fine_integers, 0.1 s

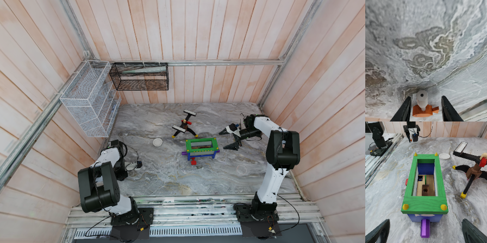R 339 -177 139, -6 91 -41, 100 7 0, 92. L 194 400 20, -11 18 -98, -92 -39 3, 39. Camera -117 59 880, 63 -1 -78, -2 -100 0
33915,-17720,13868,-14501,-15481,-9391,9154,19398,40028,2014,-25285,16805,2980,3928

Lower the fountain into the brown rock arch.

33921,-17711,13866,-14514,-15459,-9386,9220,19791,40194,1811,-25240,16680,2879,3884
